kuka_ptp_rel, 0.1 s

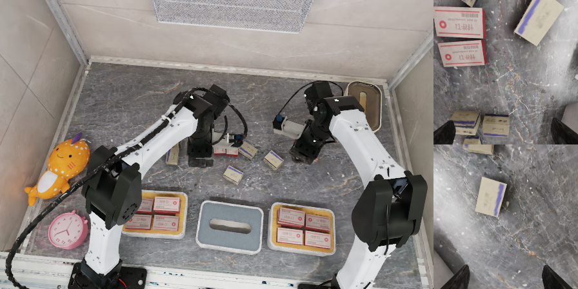R joints 14 115 99 -69 -4 -52, 389 -200 111, 5 10 -99, 90 -43 0, 73. L joints -31 119 104 -70 0 55, 360 87 106, 7 -5 -100, -99 -9 -7, 93. Camera -25 29 917, 45 2 -89, 9 -100 2

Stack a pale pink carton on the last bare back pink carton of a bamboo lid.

R: PTP_REL {A1 -0.09, A2 1.53, A3 2.21, A4 -0.43, A5 0.11, A6 0.36}
R: GRIP(73.2)
L: PTP_REL {A1 -0.06, A2 6.27, A3 9.62, A4 -2.77, A5 -0.17, A6 -0.26}
L: GRIP(94.4)
